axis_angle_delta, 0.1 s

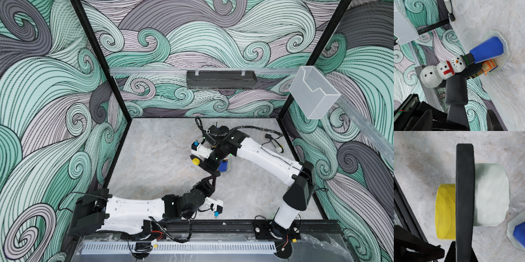R 227 24 189, 0 41 -91, 86 -47 -21, 7. L 170 4 175, 79 -56 -26, 0 43 -90, 56. Camera -138 68 869, 66 -1 -75, 0 -100 0

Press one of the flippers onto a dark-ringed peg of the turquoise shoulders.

right position: 0.0 0.0 0.2; rotation: 0.73 -0.68 -0.03 0.5; gripper: 0.0
left position: 0.1 -0.2 0.3; rotation: -0.92 -0.34 -0.20 0.5; gripper: 5.5
